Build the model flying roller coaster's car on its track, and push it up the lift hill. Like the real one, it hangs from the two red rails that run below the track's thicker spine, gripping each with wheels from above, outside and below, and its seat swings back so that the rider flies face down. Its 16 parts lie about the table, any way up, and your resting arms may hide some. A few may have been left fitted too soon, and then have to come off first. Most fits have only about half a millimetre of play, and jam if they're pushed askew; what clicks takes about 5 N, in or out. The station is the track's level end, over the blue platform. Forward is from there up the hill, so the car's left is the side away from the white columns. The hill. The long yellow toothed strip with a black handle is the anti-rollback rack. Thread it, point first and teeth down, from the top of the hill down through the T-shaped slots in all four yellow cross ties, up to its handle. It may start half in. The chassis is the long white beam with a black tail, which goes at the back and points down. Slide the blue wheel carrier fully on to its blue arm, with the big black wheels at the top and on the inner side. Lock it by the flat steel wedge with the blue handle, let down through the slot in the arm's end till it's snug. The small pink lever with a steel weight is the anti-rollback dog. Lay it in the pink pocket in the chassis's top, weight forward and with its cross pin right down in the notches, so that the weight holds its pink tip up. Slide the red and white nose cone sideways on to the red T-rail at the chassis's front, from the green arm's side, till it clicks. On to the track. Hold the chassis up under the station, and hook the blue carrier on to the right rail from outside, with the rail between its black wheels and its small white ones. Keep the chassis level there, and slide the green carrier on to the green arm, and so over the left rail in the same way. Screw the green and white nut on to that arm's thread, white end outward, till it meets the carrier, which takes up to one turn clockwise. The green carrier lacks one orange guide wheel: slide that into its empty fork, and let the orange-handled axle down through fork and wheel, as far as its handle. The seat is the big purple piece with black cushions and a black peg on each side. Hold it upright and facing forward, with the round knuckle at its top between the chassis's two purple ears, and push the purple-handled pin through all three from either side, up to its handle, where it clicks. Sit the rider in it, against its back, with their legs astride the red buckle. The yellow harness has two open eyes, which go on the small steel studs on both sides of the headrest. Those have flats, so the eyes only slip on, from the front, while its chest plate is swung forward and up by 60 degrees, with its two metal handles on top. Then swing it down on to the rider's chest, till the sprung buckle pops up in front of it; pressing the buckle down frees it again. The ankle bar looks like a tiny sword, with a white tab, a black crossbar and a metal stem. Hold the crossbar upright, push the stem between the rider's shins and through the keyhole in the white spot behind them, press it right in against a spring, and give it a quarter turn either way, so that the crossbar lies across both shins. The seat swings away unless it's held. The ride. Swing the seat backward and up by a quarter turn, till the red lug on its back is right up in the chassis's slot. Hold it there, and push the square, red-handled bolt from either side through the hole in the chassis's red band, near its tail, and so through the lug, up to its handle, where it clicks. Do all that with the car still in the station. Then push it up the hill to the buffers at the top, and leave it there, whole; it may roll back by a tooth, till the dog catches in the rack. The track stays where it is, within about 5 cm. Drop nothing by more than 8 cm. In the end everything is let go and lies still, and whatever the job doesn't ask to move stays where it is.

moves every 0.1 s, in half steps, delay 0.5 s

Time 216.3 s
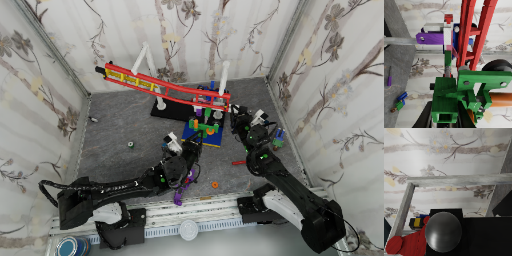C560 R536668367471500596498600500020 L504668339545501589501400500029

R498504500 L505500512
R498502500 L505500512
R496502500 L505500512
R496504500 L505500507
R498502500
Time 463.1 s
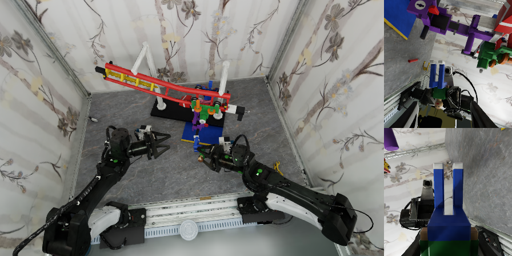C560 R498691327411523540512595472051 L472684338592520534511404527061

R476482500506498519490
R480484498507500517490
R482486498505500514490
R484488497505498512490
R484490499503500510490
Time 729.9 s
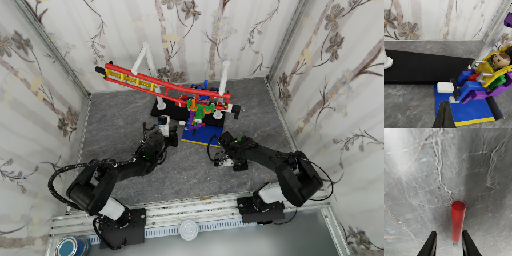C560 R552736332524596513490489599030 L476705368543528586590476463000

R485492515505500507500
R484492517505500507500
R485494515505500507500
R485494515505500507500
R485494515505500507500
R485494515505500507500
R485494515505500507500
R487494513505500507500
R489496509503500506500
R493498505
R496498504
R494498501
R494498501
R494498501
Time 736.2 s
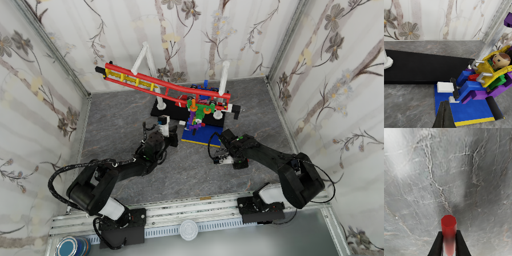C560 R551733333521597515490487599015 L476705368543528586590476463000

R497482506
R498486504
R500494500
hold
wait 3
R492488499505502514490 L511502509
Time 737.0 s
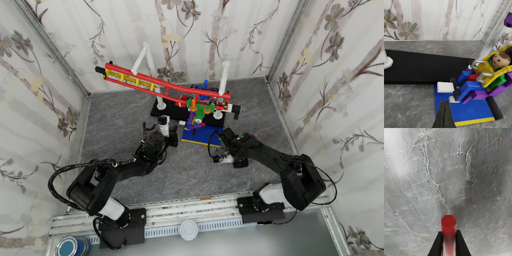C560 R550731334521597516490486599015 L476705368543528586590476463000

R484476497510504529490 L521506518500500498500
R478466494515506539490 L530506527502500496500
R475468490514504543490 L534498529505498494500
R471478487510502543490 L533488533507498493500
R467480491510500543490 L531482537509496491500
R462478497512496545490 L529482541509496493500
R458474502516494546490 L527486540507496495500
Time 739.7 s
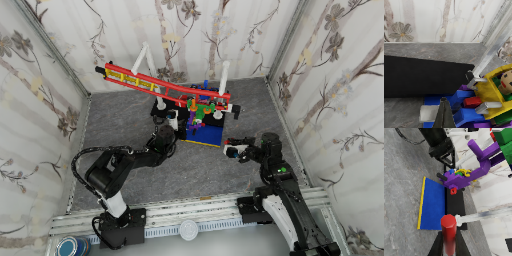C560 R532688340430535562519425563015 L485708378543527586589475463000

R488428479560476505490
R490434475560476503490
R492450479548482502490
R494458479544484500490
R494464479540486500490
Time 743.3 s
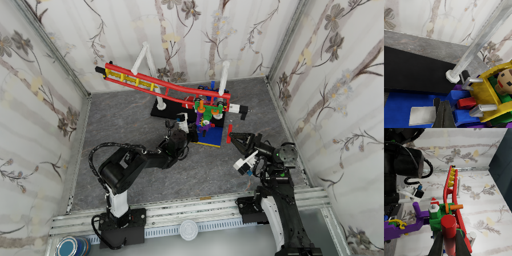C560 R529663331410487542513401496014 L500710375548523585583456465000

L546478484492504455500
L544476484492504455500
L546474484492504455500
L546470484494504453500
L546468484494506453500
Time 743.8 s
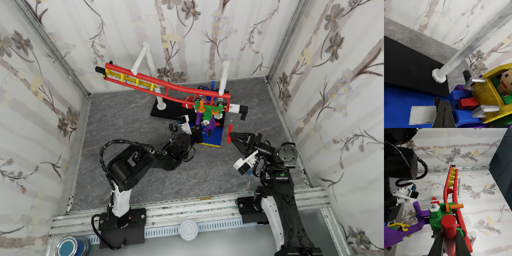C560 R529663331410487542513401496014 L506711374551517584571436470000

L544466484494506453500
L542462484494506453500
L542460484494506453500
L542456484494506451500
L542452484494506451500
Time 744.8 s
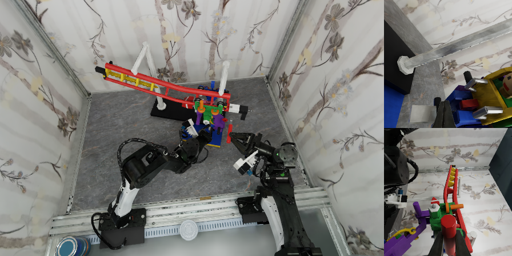C560 R529663331410487542513401496014 L519707372554501584532407481000

L517456487502504472500
L509464489504504482500
L507468491505504486500
L509466491507504489500
L509466491507504489500
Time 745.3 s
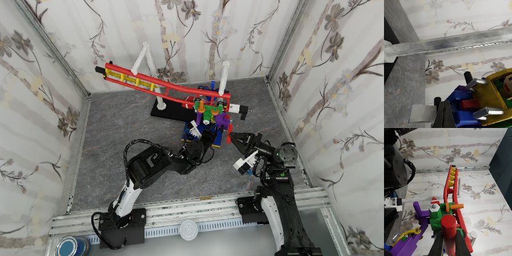C560 R529663331410487542513401496014 L525702370552493585507401488000

L509466491507506489500
L509466491507506489500
L509466491507506491500
L509466491509506491500
L509466491509506491500
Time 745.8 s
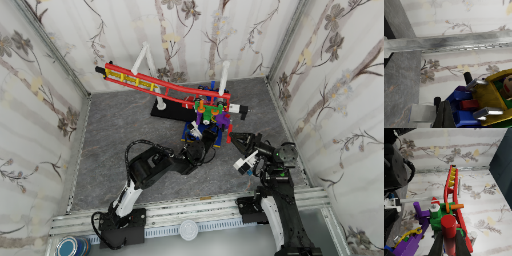C560 R529663331410487542513401496014 L525702370552493585504401489000

L509466491509506491500
L509466491509506491500
L509466491509506491500
L509468491507506491500
L509474491507504493500
L509480493504504496500
L507482495
L504486496
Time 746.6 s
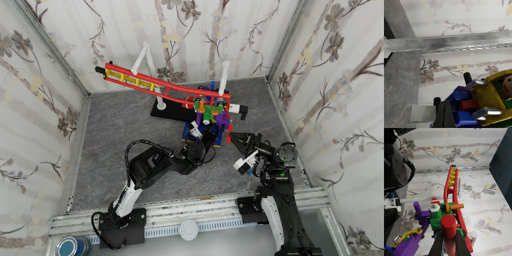C560 R529663331410487542513401496014 L525701370552491585502401488000

L504486496
L504486496
L504486496
L506482497501502492500
L510476495499502486500
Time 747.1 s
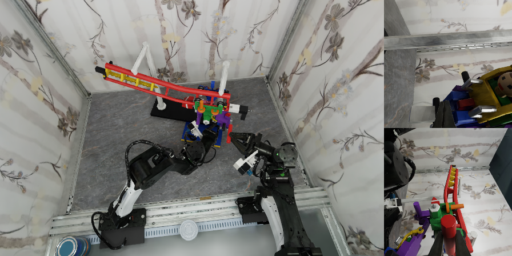C560 R529663331410487542513401496014 L525700369553489584500401487000

L510474495500502482500
L510472495498502480500
L508476497496500478500
L506482499496500480500
L504484500494498477500
L504484500494498477500
L502486500494498479500
L502484500494498479500
L502484500494498477500
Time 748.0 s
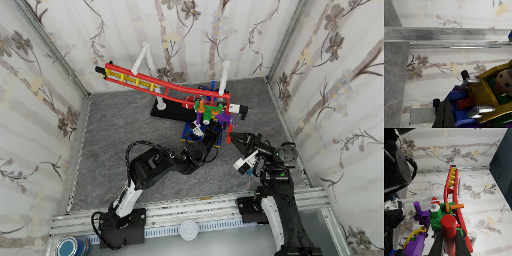C560 R529663331410487542513401496014 L528695368553484583490401488000

L502486502494496479500
L502486502494496479500
L500486502494496479500
L500488502494498479500
L500488502494498479500
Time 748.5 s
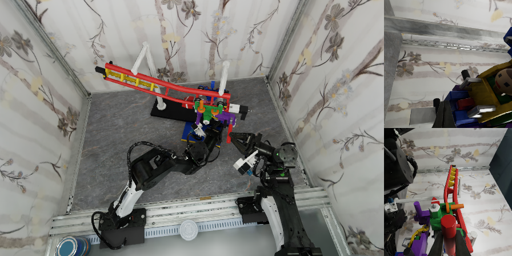C560 R529663331410487542513401496014 L529692368552481583480403490000

L500488502492498479500
L500488502492498479500
L500488502492498479500
L500480502494498477500
L500478502496498478500
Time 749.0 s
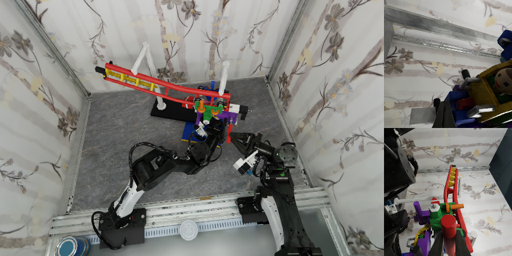C560 R529663331410487542513401496014 L531689368549476584467406492000

L500478502498498482500
L496480502499498486500
L496480502499498490500
L496480502501498490500
L496480502501498492500
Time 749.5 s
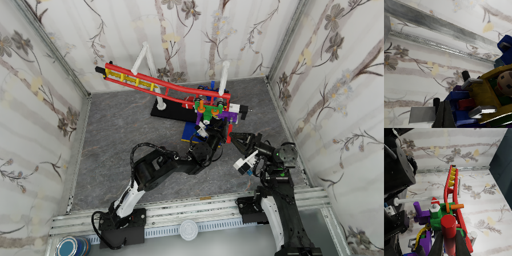C560 R529663331410487542513401496014 L531688368547475585459409496000

L496480502501498492500
L496480502501498492500
L496480502501498492500
R493504505 L496480502501498492500
R489508511498498498490 L496480502501498492500
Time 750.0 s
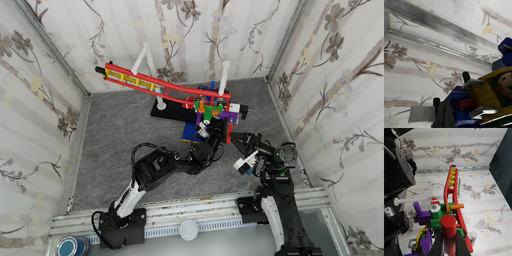C560 R529663331410487542513401496014 L531688368546475585457410497000

R486510519 L496480502503498492500
R484510523 L496480502503498494500
R486506525502502496490 L496480502503498494500
R488500523506504497490 L496480500503498494500
R492492523508504497490 L498480500503500494500
R494492522510504499490 L498480500503500494500
R496488520510504501490 L498480502503500494500
R498486518512502501490 L498480500505500494500
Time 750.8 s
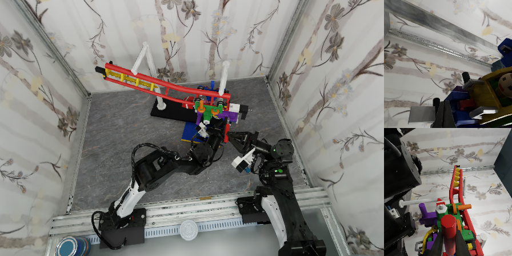C560 R527667334409490540511401502014 L531688368545475586456410498000

R501482514512502501490 L498480500505500494500
R503482514512502501490 L498480502505500494500
R501480508512500501490 L498480500505500494500
R500480502510500501490 L498480500503500494500
R500480498510500501490 L498480500503500494500
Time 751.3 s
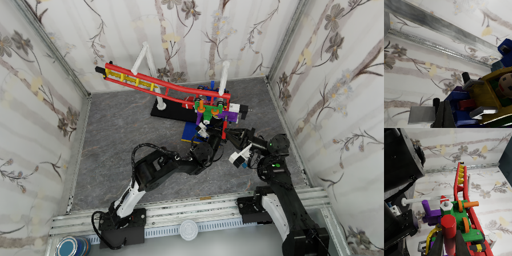C560 R526668339409492541510401503014 L531688368545476586456410498000

R500480496510500501490 L498480500505500494500
R500482496508500501490 L496480500505500494500
R500482496508500501490 L496480500505500494500
R500484496508500501490 L498480500505500494500
R500484496508500501490 L498480500505500494500
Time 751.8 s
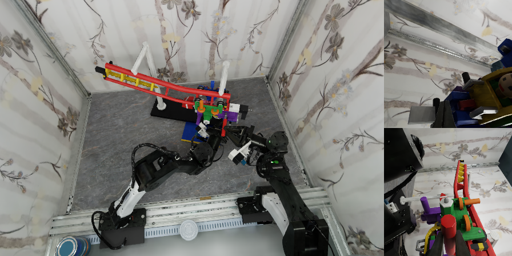C560 R526668342409492541510401502014 L531688368545476586456410498000

R500486496508500501490 L498480500505500494500
R500486496508500501490 L498480500505500494500
R500486496508500501490 L498480500503500494500
R500486496506500501490 L498480500503500494500
R500486496506500501490 L496482500503500494500
R500488496506500501490 L496482500505500494500
R500490496 L498482500505500494500
R500490496 L496482500505500494500
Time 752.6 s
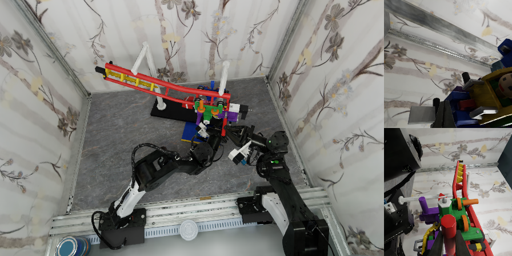C560 R526668341409491541510401501014 L531688368545476586455410498000

R500490496 L496480500505500494500
R500490498 L496482500503500494500
R500492498 L496482500503500494500
R500492498 L496482500503500494500
R500492498 L496482500505500494500
R500492498 L496482500505500494500
R500492498 L496482500
R500492498 L496482500503500494500
R500492498 L496482500503500494500
R500492498 L496482500
R502492502 L496482500
R501494508 L496482500
R503496512 L496482500
R501496512 L498482500
R503500512 L498482500
R501498512 L498482500
R503496512 L498482498
R501496512 L498482498
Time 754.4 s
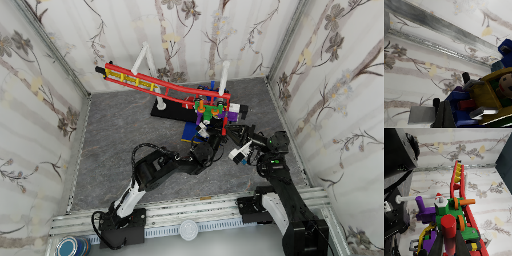C560 R526666342410490542510401498014 L531688368545476586455411498000

R505496514 L498484498
R506498519 L498482500
R508498523 L498482498
R510498527500506502490 L500482496
R509496531498508502490 L502484496
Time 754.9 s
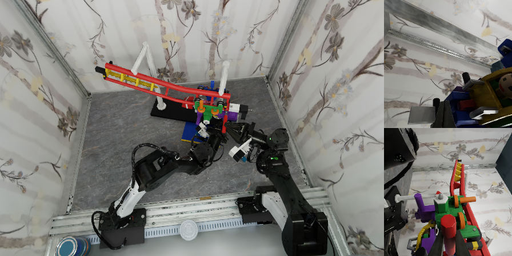C560 R527666344409490540510401498014 L531688368544476586455411498000

R511496533498510502490 L502484496
R500500500500500500490 L502484496504504496500
R500500500500500500490 L502484496504504498500
L502484496504504498500
R502504504 L505484494504504498500
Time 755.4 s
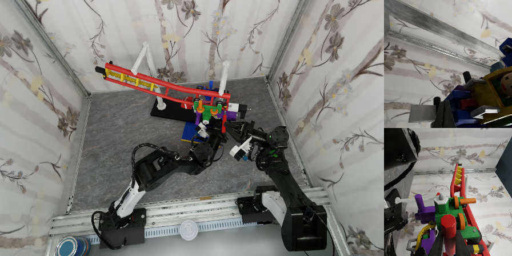C560 R526666344407491536509400498014 L531688368543476587455411498000

R500504500 L505484494504504496500
R500504496 L505484494504504496500
R499508494496506502490 L505484494504504496500
R496514496492510501490 L502484496504504496500
R496522498488512501490 L502484496504504496500
R496534502486514501490 L502484496504504496500
R497538506484512501490 L505484494504504496500
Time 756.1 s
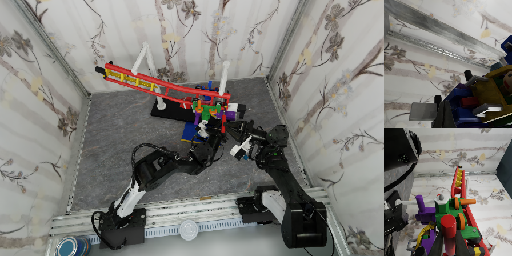C560 R526666344406491533509400497014 L531688368543476587455411497000

R499538508486510501490 L505484494504504496500
R499532508488506499490 L505484494504504496500
R500528504490504499490 L502484496
R498526502492504499490 L502484496
R498524502492504499490 L502484496
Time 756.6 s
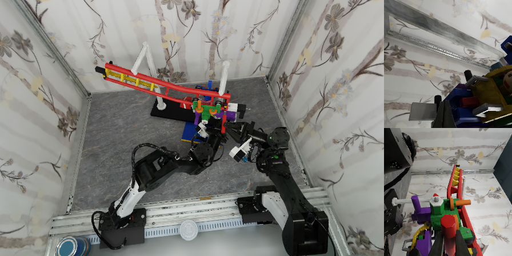C560 R525665343408490538510401497014 L531688368543476587455411497000

R498524502492502499490 L502484496
R498524502492502499490 L502484496
R498524502492502499490 L502484496
R498524502492502499490 L503486494
R498524502492502499490 L502486496
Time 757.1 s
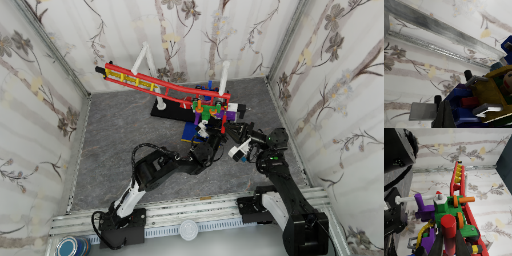C560 R526666344409490540510400498014 L531688368543476587455411497000

R498524502492502499490 L502486496
R498524502492502499490 L500486496
R498522500494502499490 L500486496
R498514500 L498486498
R498506500 L498486498
L498486498
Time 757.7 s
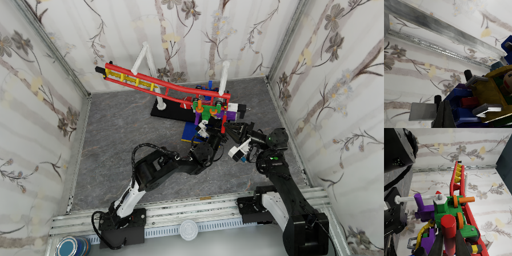C560 R526666344409491540510400499014 L531688368544475586455411498000

L498486498
L498486498
R500498496502498500490 L498490498
R500496496 L500494498
R501492494504496500490 L500494498
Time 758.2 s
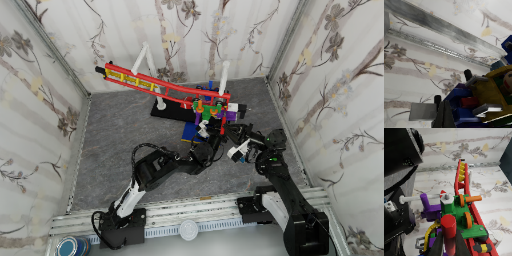C560 R525669344409492541510400502014 L531688368544475586455411498000

R501490494506494501490 L500494500
R501490494506494501490 L498494500
R499490494504494500490 L500494500
R501492494 L500494498
R500494496 L500494498
R500494496 L500494498
R500494498 L500494498
R500494498 L500494498
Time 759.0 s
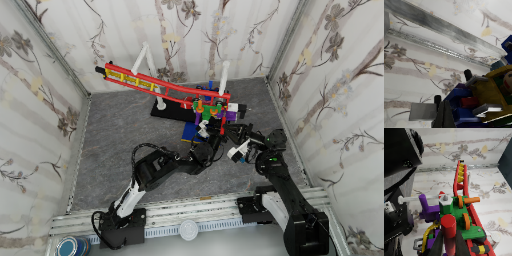C560 R525668343409491541510400500014 L531688368545475586455411498000

R500496498 L500494498
R500494496 L500494498
R500494496 L498494500
R500494498 L498492500
R500496498 L496494500
R500496498 L496494498
R500494496 L496492500
R500494496 L496492500
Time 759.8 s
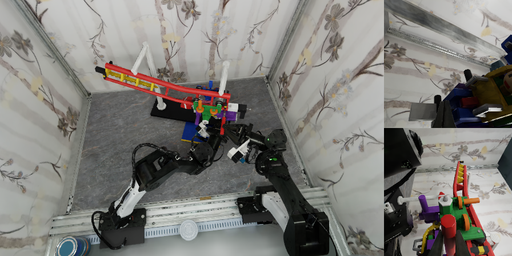C560 R525668343409491540510400500014 L532688368545475586455411498000

R500494496 L496494500
R500496498 L496494500
R500496498 L496494500
R500494498 L496492500
R502494498 L496494500
R502494498 L496494500
R502494500 L496494500
R502494500 L496494500
R502494500 L496494500
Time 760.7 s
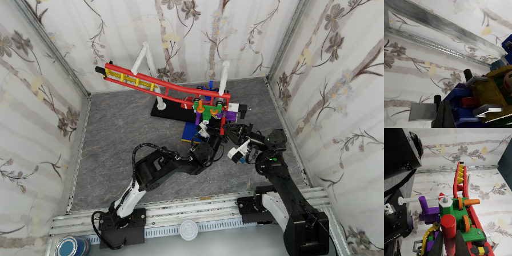C560 R525668343409491540510400500014 L532688368545475586455411498000

R502494498 L496494500
R506492499504500502490 L496496500
R508492499 L496498500
R508494499 L498502500
R504498498 L498504500
L496504502
L496504502
L496504502
L496504500
L496504500
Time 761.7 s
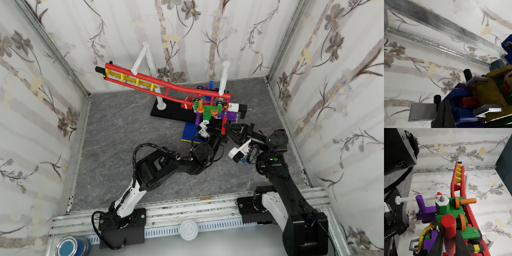C560 R526667343409490540510401498014 L532688368545474585454411497000

L494504499
L494504501
L494504501
L494504499
R502502502 L496504500
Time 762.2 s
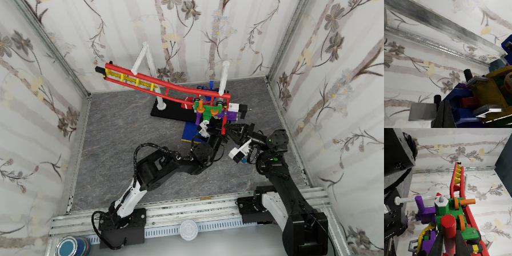C560 R526667343409489539511401498014 L532688368545473585453412497000

R501502508 L494504499
R503502512 L494504501
R503500514 L494504501
R503498514 L494504499
R503494514 L494504499
R503494514 L494504499
R503492514 L494504501
R503490514 L494504501
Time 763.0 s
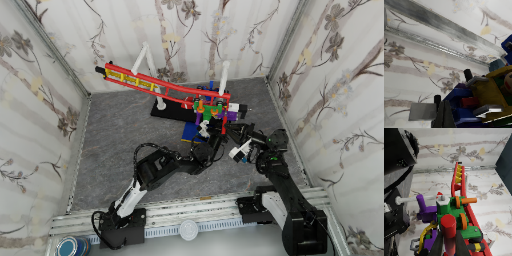C560 R526668344409490539510401499014 L532688368545473585453412497000

R503490516 L494504499
R505490516 L496504500
R505492516 L496504500
R505494514 L494504499
R503494514 L494504501
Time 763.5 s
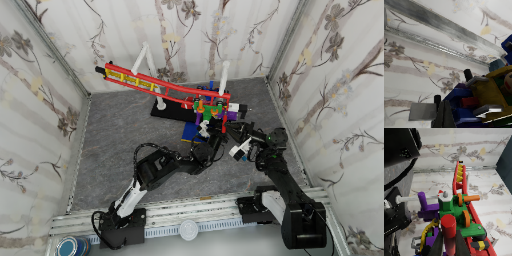C560 R527669346408490538510401497014 L532688368545473585453412497000

R503496512 L494504501
R505498516494504501490 L494504499
R504500518494504501490 L496504500
R504500520494502501490 L494504499
R506500523494502501490 L494504501
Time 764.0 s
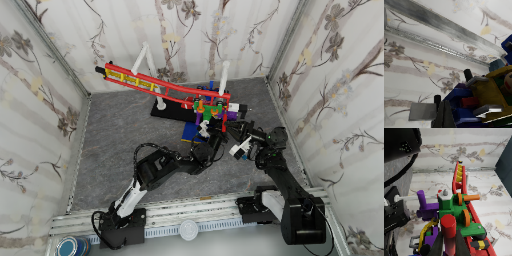C560 R527669347408489537510401496014 L532688368545473585453412497000

R506500523494502501490 L494504501
R504498520494504503490 L494504499
R504498518492506503490 L496504500
R504498518492506503490 L496504500
R504500520492508503490 L496504500
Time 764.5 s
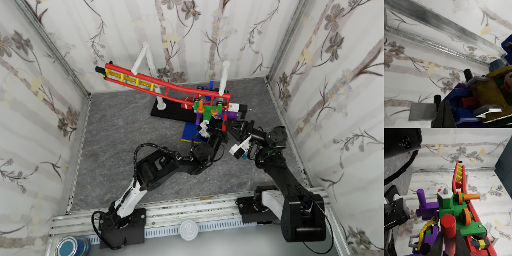C560 R527669347408489537510401495014 L532688368545473585453412497000

R504502520490508503490 L496504500
R504500520490508503490 L496504500
R504502520490508503490 L496504500
R504502520490508503490 L496504500
R504502520490508503490 L496504500
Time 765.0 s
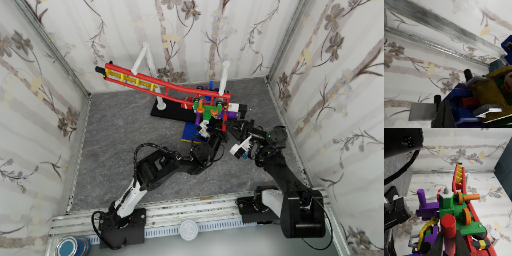C560 R527669348407489535510401494014 L532688368545473585453412497000

R504502520490508503490 L496504500
R504502522490508503490 L496504500
R504502522490508503490 L498502500
R504500518492508503490 L498502500
R505498516494508501490 L498502498
R505498516494508501490
R505500516494508501490
R504502518494508501490
R505502516494508501490
R505502516494508501490
R505502516494508501490
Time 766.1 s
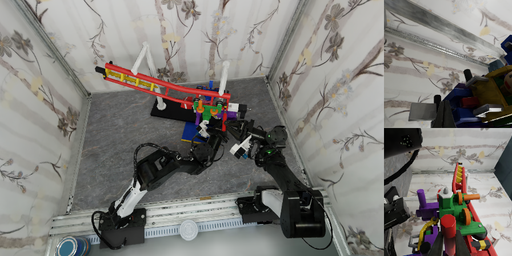C560 R527669348407489535510401495014 L532688368544473586453412496000

R500500500500500500490
hold
hold
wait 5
R500500500496502500490
R498496502494506501490
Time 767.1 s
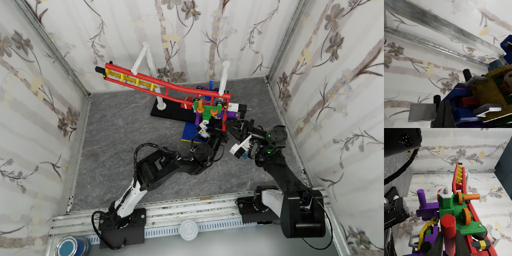C560 R527669348407489535510401495014 L532688368544473585453412496000

R497496506492508501490
R497496508492510501490
R499498512494508501490
R501498512496506500490
R501500512
R503500512
R503502512498504500490
R503500510
